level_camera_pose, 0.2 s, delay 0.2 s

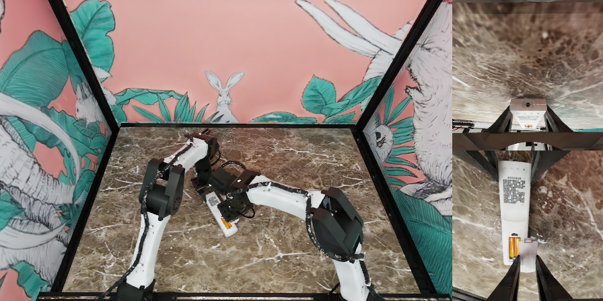R 25 823 383, -10 99 14, 85 1 53, 24. L -55 864 473, 16 93 -33, 87 3 50, 48. Camera 881, 0 78 63, 100 0 0
R506706346490599514585501553024 L486716368516593467587503550048

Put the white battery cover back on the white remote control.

R502709344492599514586500550018 L487718369517593468586502551030
